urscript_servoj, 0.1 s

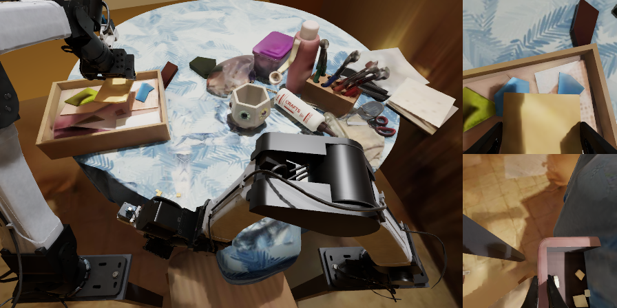R joints 80 131 64 22 7 7, 107 193 -47, 23 67 -70, 94 -33 -1, 10. L joints -1 114 94 -41 -1 -1, 496 297 125, 48 0 -88, -1 -100 -1, 80. Camera -84 8 558, 57 -4 -82, -4 -100 2
servoj([1.3975, 2.2818, 1.1091, 0.3860, 0.1138, 0.1154]) # right
rq_move(229) # right
servoj([-0.0260, 1.9939, 1.6440, -0.7242, -0.0118, -0.0232]) # left
rq_move(40) # left

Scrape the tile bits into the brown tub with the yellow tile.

rq_move(255) # right
servoj([-0.0313, 1.9878, 1.6399, -0.7265, -0.0134, -0.0256]) # left
rq_move(150) # left
